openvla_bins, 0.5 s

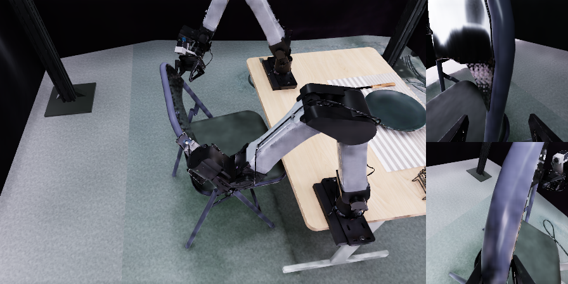R -54 32 866, -46 -32 83, 70 -71 11, 29. L -116 -255 1166, -38 85 -35, -86 -19 47, 69. Camera 761, 0 -64 -77

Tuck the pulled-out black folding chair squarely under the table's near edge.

127 128 127 127 127 130 0 109 118 103 145 119 92 189
